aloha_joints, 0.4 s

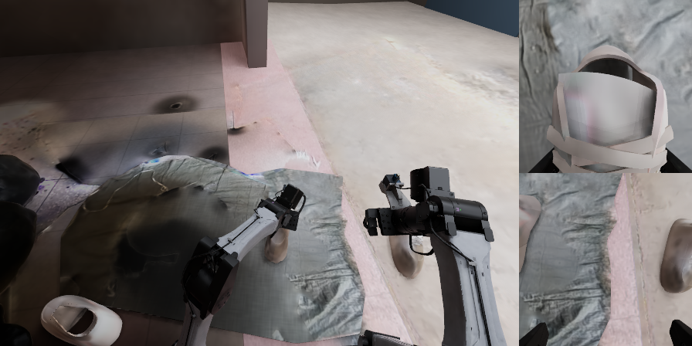R joints -13 75 95 -82 -5 -12, 271 -299 308, 47 -2 -88, -1 -100 2, 95. L joints -39 119 98 -41 -11 -18, 419 -50 113, 49 -15 -86, -31 -95 -1, 71. Camera -48 53 856, 69 -3 -72, -4 -100 0
[-0.681, 2.069, 1.716, -0.709, -0.190, -0.322, 0.75, -0.232, 1.311, 1.663, -1.439, -0.090, -0.215, 1.00]

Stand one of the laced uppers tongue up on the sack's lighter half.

[-0.682, 2.074, 1.662, -0.671, -0.187, -0.322, 0.70, -0.232, 1.311, 1.663, -1.439, -0.090, -0.215, 1.00]
